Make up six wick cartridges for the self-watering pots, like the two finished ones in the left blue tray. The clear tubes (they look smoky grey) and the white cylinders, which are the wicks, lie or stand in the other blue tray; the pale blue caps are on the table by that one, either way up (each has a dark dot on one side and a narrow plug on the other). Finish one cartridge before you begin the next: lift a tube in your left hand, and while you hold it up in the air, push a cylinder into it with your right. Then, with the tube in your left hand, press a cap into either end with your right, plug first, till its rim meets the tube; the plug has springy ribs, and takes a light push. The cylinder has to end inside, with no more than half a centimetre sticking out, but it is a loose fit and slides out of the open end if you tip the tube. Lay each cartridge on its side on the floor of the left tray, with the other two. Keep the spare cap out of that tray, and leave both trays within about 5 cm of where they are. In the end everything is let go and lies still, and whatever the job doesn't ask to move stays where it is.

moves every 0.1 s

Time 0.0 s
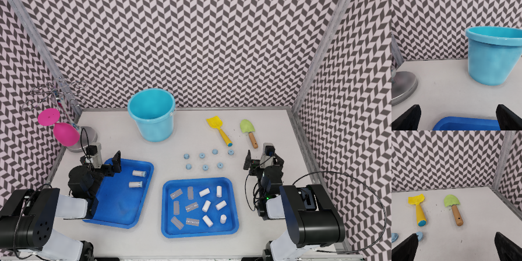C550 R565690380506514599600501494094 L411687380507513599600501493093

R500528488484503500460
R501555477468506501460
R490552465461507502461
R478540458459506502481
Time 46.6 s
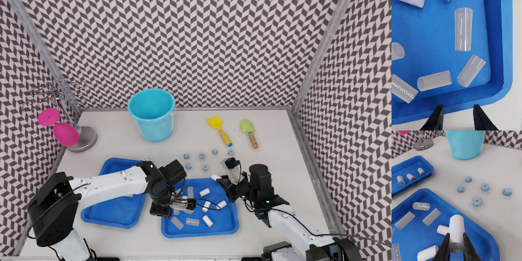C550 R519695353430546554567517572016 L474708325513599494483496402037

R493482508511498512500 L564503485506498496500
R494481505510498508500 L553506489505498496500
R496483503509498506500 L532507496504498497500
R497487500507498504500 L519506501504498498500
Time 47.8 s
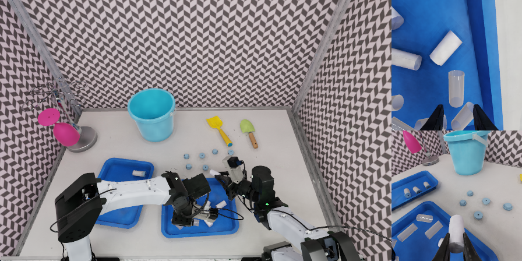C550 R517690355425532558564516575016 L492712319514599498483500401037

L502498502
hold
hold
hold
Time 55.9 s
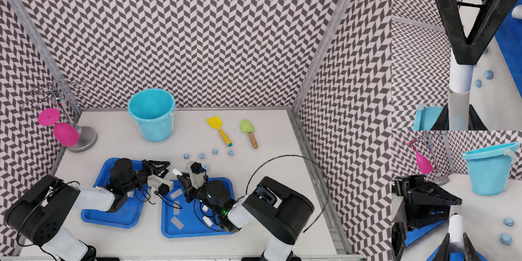C550 R482690355424512564565520573016 L473692365578523558495595468022

L509500494501502500500
L510500492501501501500
L509500492501499501500
L508500492501497501500
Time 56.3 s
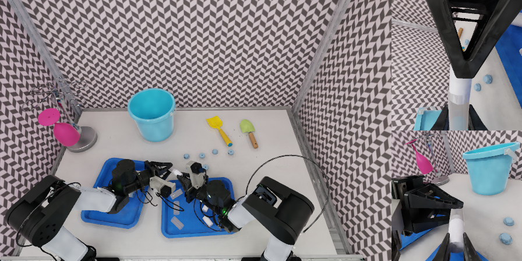C550 R482690356424512564565520573016 L476692364579524557494595469022

L506500493501496501500
L504501493500497501500
L503501494
L502502494
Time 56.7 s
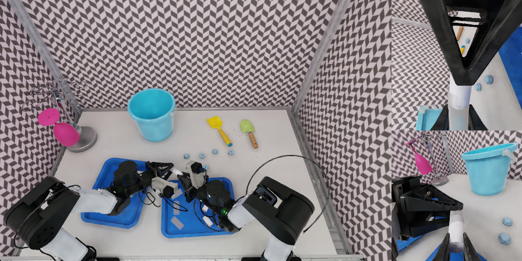C550 R482690356425512565566520573016 L477691363577524559494595469022

L501503495
L501503495
L501503495
L501502495
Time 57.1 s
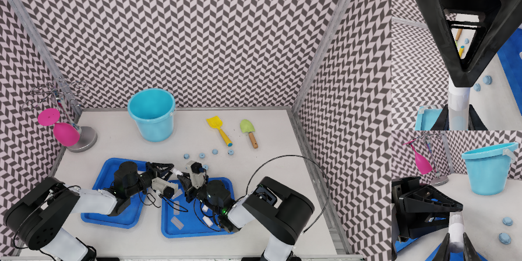C550 R482690356424512564565520573016 L477692362577524559494595469022

L501501497
hold
hold
hold
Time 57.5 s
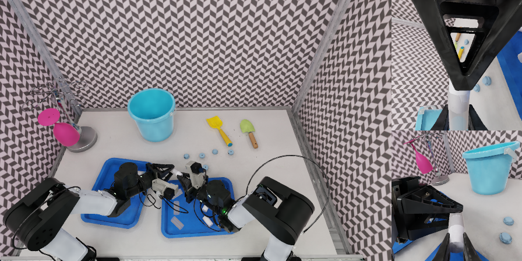C550 R482690355424512564565520573016 L477692362577524559494595469022

R500499501500500501520
R500499501500500501520
R500499501500500500512
hold
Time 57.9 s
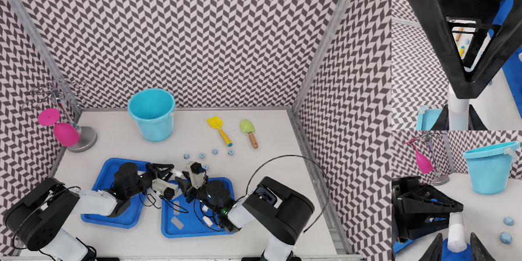C550 R482690355424512564565520574035 L477691362577524560494595469022

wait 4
R502499498
R505499495
R512498489
R518498485
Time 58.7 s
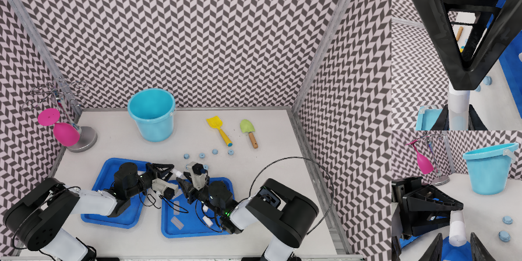C550 R484689353424512564565520574035 L477691362577524560494595469022

R517498486
R512498490
R506502494500500499473
R504506497499500499473
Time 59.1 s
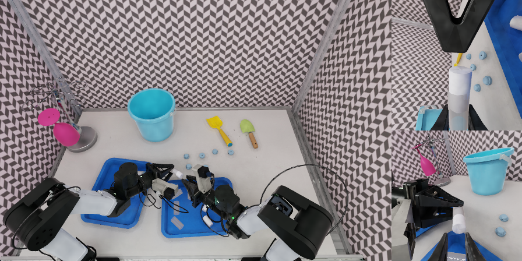C550 R487687350424510564564520574015 L477691362577524560494595469022

R501506500499500499486
R499505502
R495506505
R491507509
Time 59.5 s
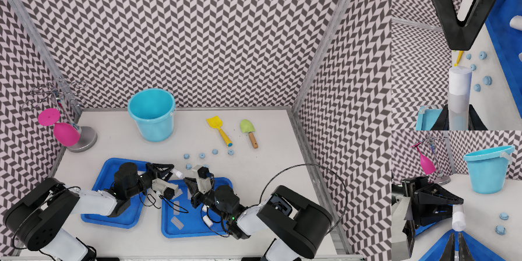C550 R487689350423512563564520574006 L477691362577524560494595469022

R485506514
R482502516
R483500516
R485500514
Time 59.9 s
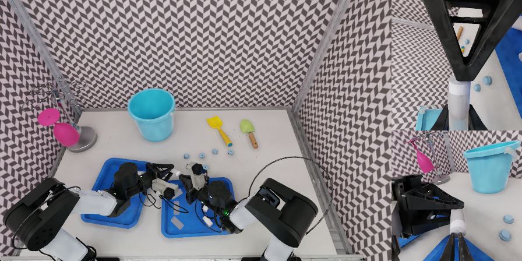C550 R483690354424513563564520574006 L477691362577524560494595469022

R489500511
R491501508
R498506501499500498500
R503512495497499496500
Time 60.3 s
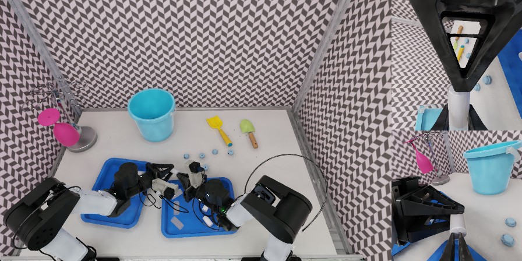C550 R481691356424513563564520574006 L477692362576524560494595469022

R514525484492496488500 L501502497500501501500
R525540474486494481500 L501504496499502501500
R533540476483491474536 L499506499499503503500
R536538484481490469536 L497507502498504505500
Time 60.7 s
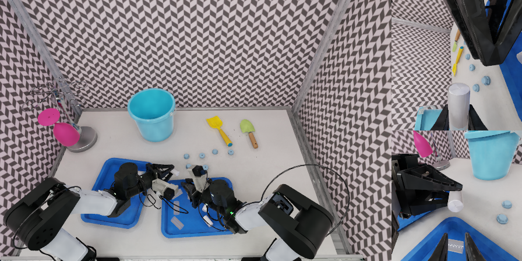C550 R486695351423526558563519575022 L477692362577525559494595469022

R535534498479490464520 L493505509499503506500
R531532506477488461500 L490501517500502506500
R530533511474487458500 L491495521502501504500
R533537507472487456500 L493493520502501503500
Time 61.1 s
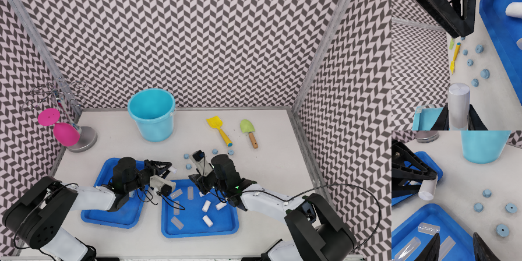C550 R496696360435559548565510576041 L474693366576529558489594468022

R535542502469486454500 L496496512
R537543499467486454500 L498498507
R538537501467486454500 L500499503
R540532504469487455500 L500498504
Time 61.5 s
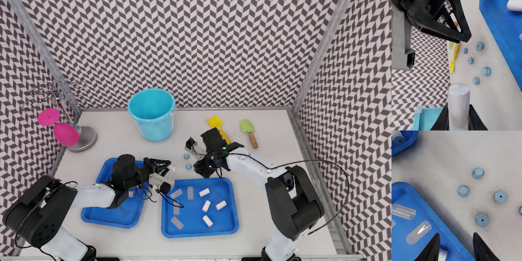C550 R502702369460589524559505580041 L473693367576530557487594468022

R534529509473488458500 L500497504
R530527513476489462500 L500497504
R523528511480491470500 L500497504
R519528508484492476500 L500498503
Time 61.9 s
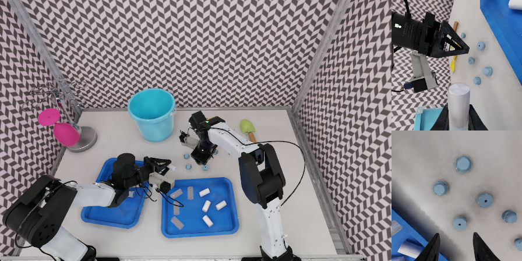C550 R505708381486599507554501584041 L474692368577530557487594469022

R519525495487495482500
R517520490489496487500
R515515487491497491500
R512511490493497493500
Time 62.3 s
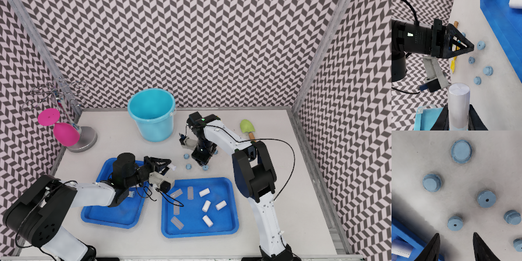C550 R507711380495600501551502586041 L474692368577530557487594469022

R509510492495498494500
R509510493495498495500
R508510494495499495500
R508510493495498495500
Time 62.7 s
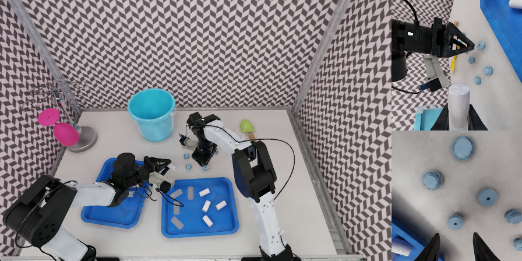C550 R508712380496600500551502586041 L474692368577530557487594469022

R507509494495499496500
R505507496497499497500
R503502498
hold
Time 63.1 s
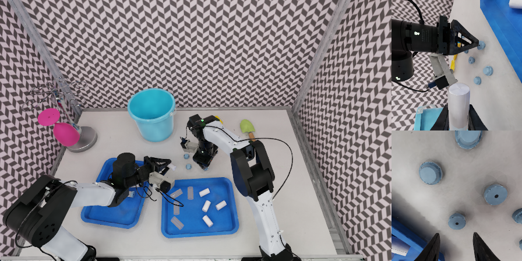C550 R509714378499600496550503586041 L474692368577530557487594469022

hold
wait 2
R498501503
R497503505502500501500
R498510504
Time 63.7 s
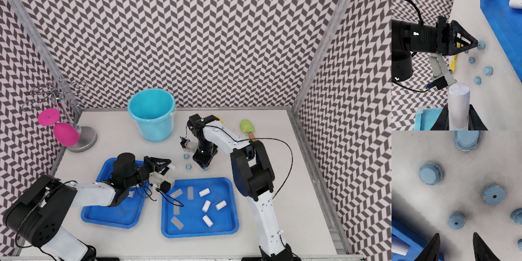C550 R509713379499600497550503587041 L474692368577530557487594469022

R499517503
R501522500
R502525497498500500500
R502522497
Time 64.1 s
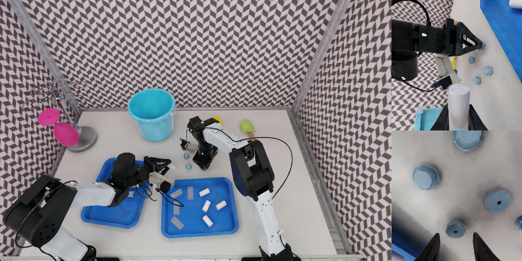C550 R509717379499600498550503587041 L474692368577530557487594469022

R502518498
R502513498
R501510498
R500508498
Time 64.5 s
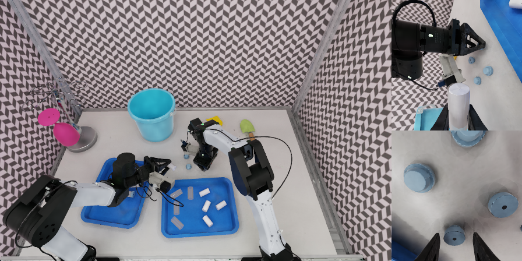C550 R510720379499600498550503587041 L474692368577530557487594469022

R501507498
R501507497
R501507497
R501506497
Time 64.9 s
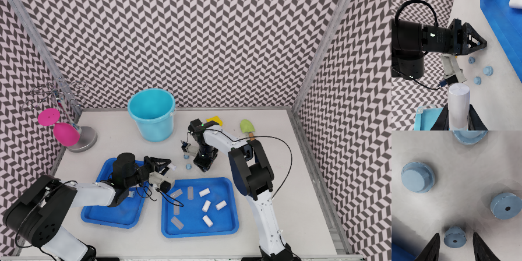C550 R510721379499600497550503587041 L474692368577530557487594469022

R500503499
R500502499
hold
hold
